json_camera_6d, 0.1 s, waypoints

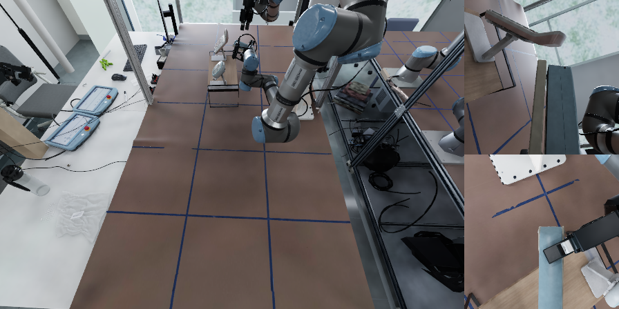R 76 -762 1252, -16 78 60, -44 49 -75, 71. L 101 -662 1300, 0 -62 78, 29 -75 -60, 51. Camera 1007, 0 -57 -83
{"right": {"position": [0.076, -0.762, 1.252], "rotation": [0.883, 0.385, -0.268, -0.442, 0.492, -0.750], "gripper": 0.071}, "left": {"position": [0.101, -0.662, 1.300], "rotation": [-0.958, -0.228, -0.175, 0.288, -0.750, -0.595], "gripper": 0.051}}

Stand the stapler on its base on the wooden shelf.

{"right": {"position": [0.076, -0.748, 1.264], "rotation": [0.883, 0.389, -0.263, -0.440, 0.490, -0.753], "gripper": 0.071}, "left": {"position": [0.101, -0.661, 1.301], "rotation": [-0.958, -0.229, -0.175, 0.288, -0.751, -0.595], "gripper": 0.010}}
